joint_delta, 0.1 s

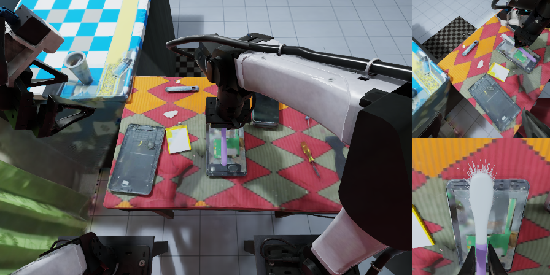R joints 30 109 81 -59 1 31, 313 -47 59, 5 2 -100, -1 -100 -2, 12. L joints 24 76 80 -78 43 67, 276 228 252, 45 -53 -71, -75 -66 1, 91. Camera 52 -1 552, 42 0 -91, -1 -100 0

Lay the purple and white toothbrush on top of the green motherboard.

R499518482506499494488 L500500500500500500501
